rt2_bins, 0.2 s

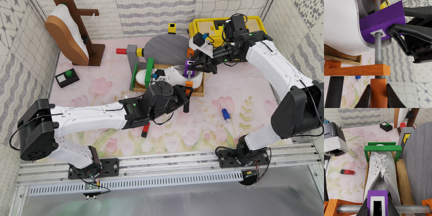R 297 -107 257, 14 84 -52, 99 -17 -1, 24. L 199 -86 226, 57 -74 -35, -8 -47 88, 21. Camera -192 26 833, 48 -2 -88, -7 -100 -2

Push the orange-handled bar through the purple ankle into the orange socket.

0 128 128 128 128 128 128 255 133 127 128 128 128 128 255
